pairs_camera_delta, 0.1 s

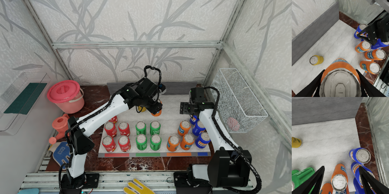R 260 74 827, 7 11 99, 99 9 -7, 80. L 57 43 764, 49 19 85, 64 58 -50, 65. Camera 877, -1 -64 -77

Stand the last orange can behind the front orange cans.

R: position x=+6 y=-21 z=+22 rotation rx=-4.1 ry=-1.0 rz=-1.1 grip=+1 | L: position x=+40 y=+7 z=-22 rotation rx=+4.0 ry=+12.4 rz=+8.5 grip=-16
